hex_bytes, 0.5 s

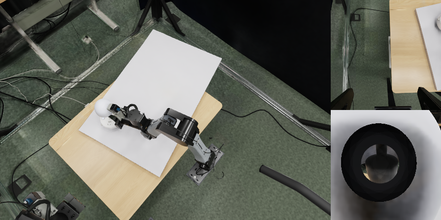R -281 924 370, -92 11 37, 37 1 93, 23. L -338 738 -50, -33 89 32, 67 -2 74, 92. Camera 1042, 0 92 38, 100 0 0

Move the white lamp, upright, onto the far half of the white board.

75481880C7FF807804FFF800800800800800800000
